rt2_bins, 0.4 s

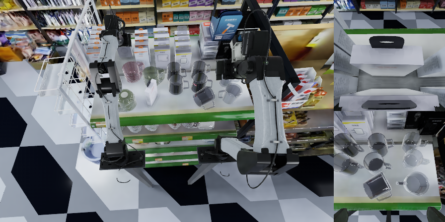R 259 -241 296, 64 1 -77, 1 -100 -1, 92. L 657 245 127, 71 -1 -71, -1 -100 0, 78. Camera -188 23 827, 47 -2 -88, -6 -100 -1

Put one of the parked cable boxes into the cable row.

0 128 128 128 128 128 128 0 128 129 117 128 127 128 57
